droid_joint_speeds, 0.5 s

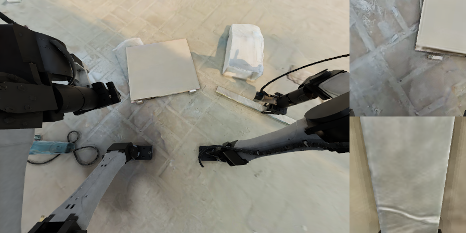R joints -49 117 81 -56 0 -113, 238 -498 23, -3 3 -100, 89 -45 -4, 40. L joints 3 56 66 -75 -8 -16, 204 255 228, 41 16 -90, 36 -93 -1, 93. Camera 62 4 550, 24 1 -97, 1 -100 0

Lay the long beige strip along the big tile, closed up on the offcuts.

[0.31, -0.38, -0.23, -0.15, 0.00, 0.13, 0.71, 0.00, 0.00, 0.00, 0.00, 0.00, 0.00, 0.00]
